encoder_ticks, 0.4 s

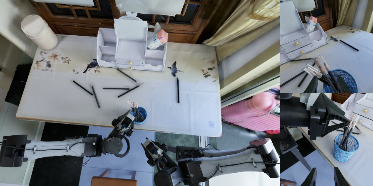R joints 108 56 31 -16 51 34, 46 -27 166, 59 69 -42, 76 -65 1, 30. L joints -83 60 24 15 -53 -9, 167 44 181, 86 -46 -22, -50 -86 -14, 33. Camera 51 0 885, 30 2 -95, 8 -100 0
3279,2687,2402,1863,2631,2432,30,1104,2735,2316,2219,1444,1944,33

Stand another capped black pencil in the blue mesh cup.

3279,2687,2402,1863,2631,2432,30,1258,2717,2457,2003,1752,2089,34
